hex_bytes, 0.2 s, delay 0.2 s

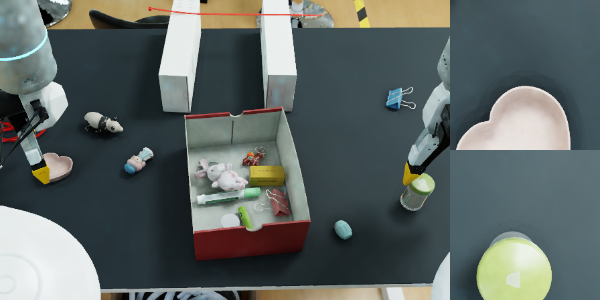R 376 740 523, 0 100 0, 100 0 1, 77. L -349 787 598, 0 100 0, 45 0 -89, 96. Camera 843, 1 78 62, 100 -1 0

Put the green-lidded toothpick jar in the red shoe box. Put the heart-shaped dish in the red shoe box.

8008008008008008007268258088078008008004F0
